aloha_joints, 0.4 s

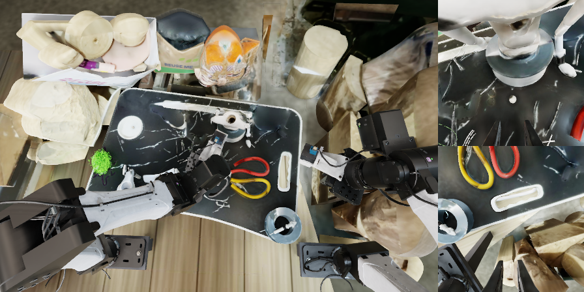R joints 9 66 54 -70 -12 -55, 191 -241 132, 11 23 -97, 91 -42 0, 18. L joints -57 100 39 12 -28 -20, 279 32 26, 71 -23 -66, -39 -91 -11, 28. Camera 68 -5 712, 32 4 -95, 4 -100 -3
[-0.988, 1.738, 0.685, 0.205, -0.488, -0.349, 0.29, 0.165, 1.149, 0.950, -1.226, -0.211, -0.957, 0.19]

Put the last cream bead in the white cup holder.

[-0.999, 1.765, 0.673, 0.358, -0.581, -0.363, 0.29, 0.165, 1.149, 0.950, -1.226, -0.211, -0.957, 0.19]
